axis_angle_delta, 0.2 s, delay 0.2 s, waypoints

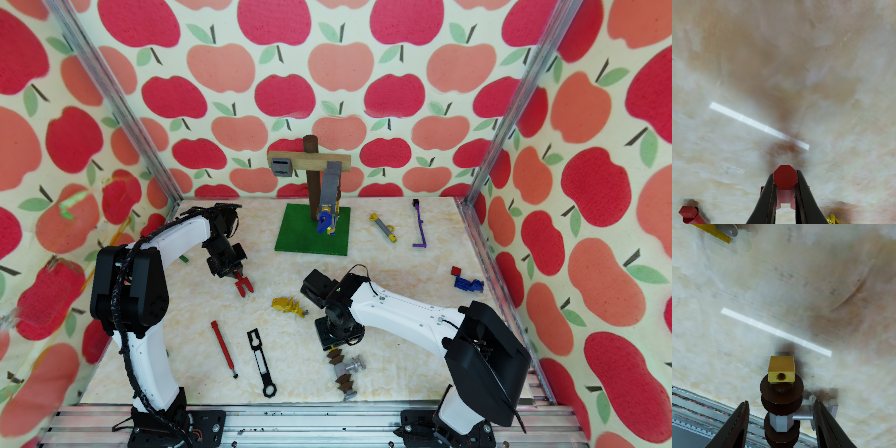R 172 -51 73, -4 12 -99, 36 -93 -13, 48. L 379 248 46, -3 -10 -99, 54 -84 7, 14. Camera -59 -56 798, 65 0 -76, 0 -100 0

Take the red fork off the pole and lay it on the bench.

right position: 0.1 0.1 0.1; rotation: 0.08 -0.25 0.97 0.4; gripper: 4.9
left position: -2.1 0.4 -1.9; rotation: 0.00 0.97 0.23 6.4; gripper: 0.0
